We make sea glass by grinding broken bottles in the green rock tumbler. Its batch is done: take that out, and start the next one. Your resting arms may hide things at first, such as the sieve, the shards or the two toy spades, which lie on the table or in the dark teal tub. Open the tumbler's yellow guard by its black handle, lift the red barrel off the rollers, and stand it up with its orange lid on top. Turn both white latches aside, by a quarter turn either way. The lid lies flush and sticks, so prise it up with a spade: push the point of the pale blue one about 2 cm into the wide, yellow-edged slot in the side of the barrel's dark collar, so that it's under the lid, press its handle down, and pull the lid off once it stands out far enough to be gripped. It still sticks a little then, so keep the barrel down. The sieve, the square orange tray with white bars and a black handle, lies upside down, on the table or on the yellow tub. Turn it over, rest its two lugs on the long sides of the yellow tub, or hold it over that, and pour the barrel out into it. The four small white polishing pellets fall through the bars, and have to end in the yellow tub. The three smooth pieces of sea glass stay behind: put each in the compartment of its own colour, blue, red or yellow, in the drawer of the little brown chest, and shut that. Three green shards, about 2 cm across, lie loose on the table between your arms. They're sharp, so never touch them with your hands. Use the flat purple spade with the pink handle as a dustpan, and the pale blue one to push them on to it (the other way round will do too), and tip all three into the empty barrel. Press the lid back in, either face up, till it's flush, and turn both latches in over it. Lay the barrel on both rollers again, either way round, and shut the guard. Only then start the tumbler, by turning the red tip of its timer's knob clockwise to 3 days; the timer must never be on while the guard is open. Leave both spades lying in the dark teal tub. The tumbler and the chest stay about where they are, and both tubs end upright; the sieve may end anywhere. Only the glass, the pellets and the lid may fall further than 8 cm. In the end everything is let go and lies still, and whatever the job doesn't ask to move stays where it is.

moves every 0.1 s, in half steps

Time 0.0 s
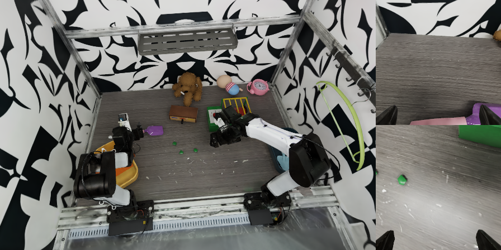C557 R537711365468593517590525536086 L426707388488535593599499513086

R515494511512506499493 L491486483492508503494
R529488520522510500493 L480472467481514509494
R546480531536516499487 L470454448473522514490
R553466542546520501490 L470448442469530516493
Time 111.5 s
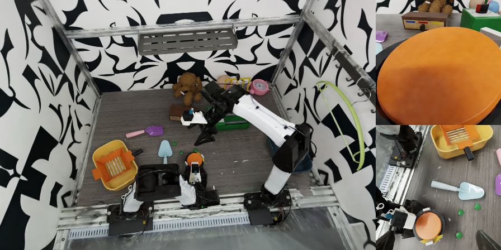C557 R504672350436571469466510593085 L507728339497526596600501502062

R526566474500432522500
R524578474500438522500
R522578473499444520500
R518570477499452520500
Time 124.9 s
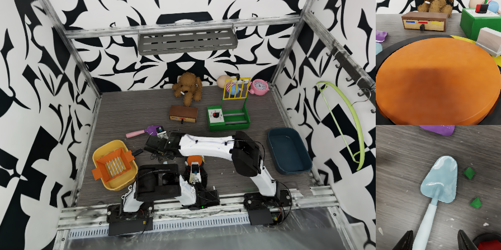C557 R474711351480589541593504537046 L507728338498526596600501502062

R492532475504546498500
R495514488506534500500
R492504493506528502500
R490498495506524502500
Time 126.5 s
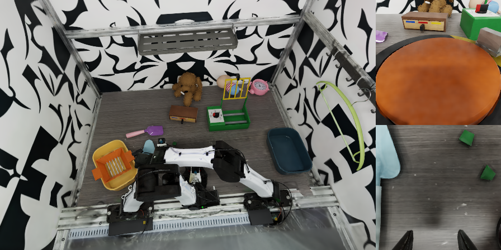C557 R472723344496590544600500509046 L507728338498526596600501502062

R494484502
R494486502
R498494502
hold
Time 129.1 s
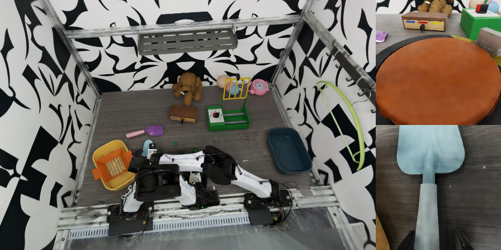C557 R452733342473587541596526509041 L507728338498526596600501502062

R486498501495498508500
R486496501497498508500
R488498501498498506500
R488498501496498506500
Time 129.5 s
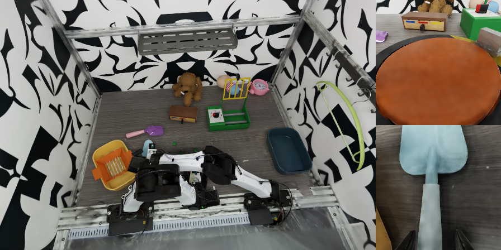C557 R451733342471587541596527509041 L507728338498526596600501502062

R490498501496498506500
R494498502
R496498500
hold
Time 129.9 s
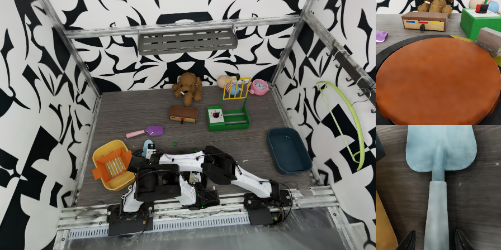C557 R450733341469587539595530510041 L507728338498526596600501502062

hold
R504500502
R504500500
hold
hold
R504500500
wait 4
R502500502502500498460
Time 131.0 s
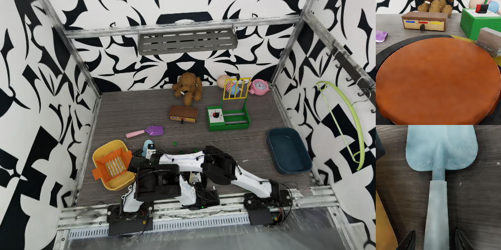C557 R450733341469587538595530510032 L507728338498526596600501502062

R502500502502500498460
R500498502502500500478
R500498502502502500478
R500498502502502500478
hold
R502498504
R500498504
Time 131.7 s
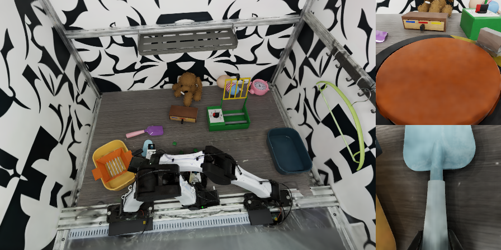C557 R450733341469587539595529510023 L507728338498526596600501502062

hold
hold
hold
hold
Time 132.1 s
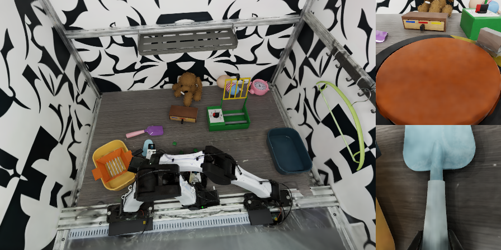C557 R451733341470587539595529510023 L507728338498526596600501502062

hold
R512472507
R525446516498498502490
R542436533498488500490
R550424552498478498490
R539430549498474502490
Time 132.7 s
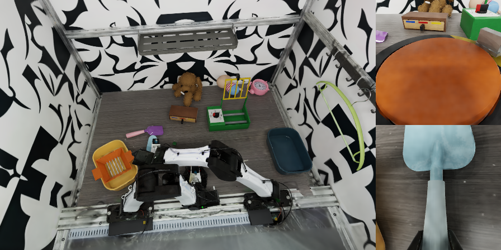C557 R458728348472588538596525512023 L507728338498526596600501502062

R535446549496464500490
R539462541494454498490
R530472528494456498490
R532466524494450500490
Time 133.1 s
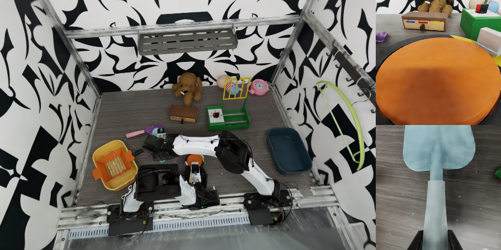C557 R466725357472590532595521524023 L507728338498526596600501502062

R538458527494446500490
R529460516496452502490
R535456519496450502490
R545460515494446500490
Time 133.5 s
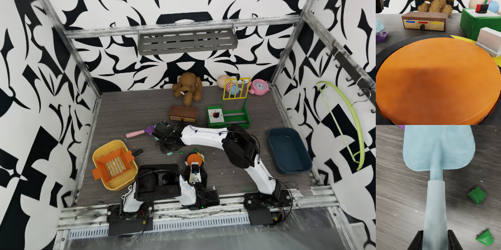C557 R474722364470592525590518541023 L507728338498526596600501502062

R536468503494454500490
R544466501494450500490
R554464506494446500490
R540468499494454500490
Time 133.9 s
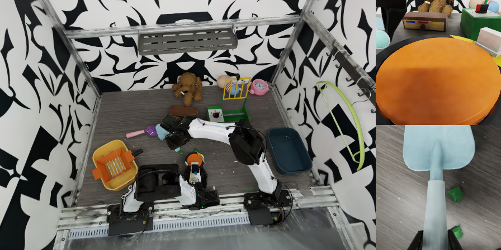C557 R482720368470594516581516557023 L507728338498526596600501502062

R548464501494452500490
R554464500492446499490
R568460499490438497490
R576458499490434497490
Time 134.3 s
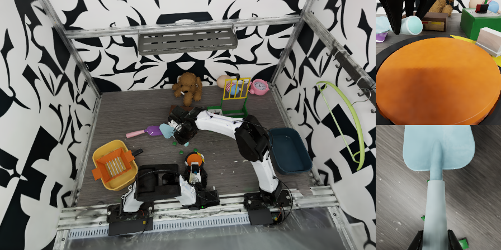C557 R492718372473596508569514571023 L507728338498526596600501502062

R580456502490434497490
R576454497490432497490
R573450495490430499490
R571448495490430499490
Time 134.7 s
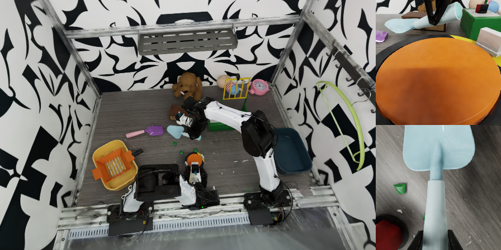C557 R507715377479598498549512586023 L507728338498526596600501502062

R575450493490432499490
R579454490488432499490
R581460484486432497490
R581460482486432497490
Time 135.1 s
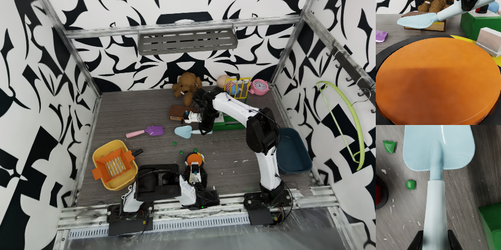C557 R520711380486599490524513596023 L507728338498526596600501502062

R552468478488448501490
R556470476486450499490
R564470474486448497490
R550472477488458499490
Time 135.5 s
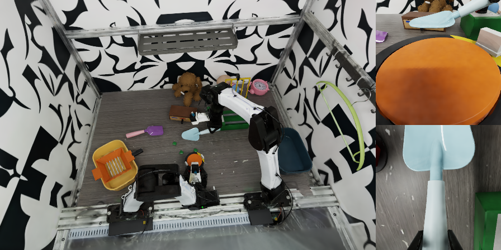C557 R529708380493599485502516599023 L507728338498526596600501502062

R562472476488456497490
R570470473488452497490
R556470472488460499490
R565466464488460499490
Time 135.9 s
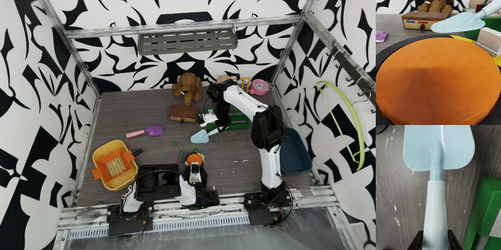C557 R539707380501598482486518597023 L507728338498526596600501502062

R567464455488458499490
R564468450488460499490
R560472444486462497490
R550478443486464497490
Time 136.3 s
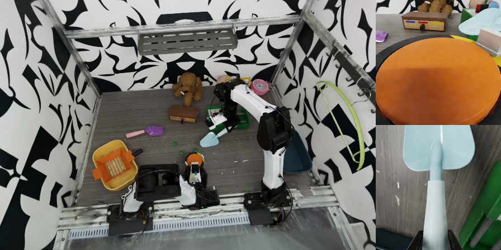C557 R549704377507598482470519593023 L507728338498526596600501502062

R542484443484468497490
R532484450486474499490
R513490455488482503490
R499494456488490505490
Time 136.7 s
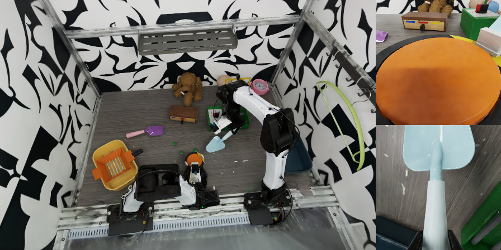C557 R553704374512597481461522589023 L507728338498526596600501502062

R489496457488494505490
R485496463490496505490
R479498462492496505490
R477498460492496505490
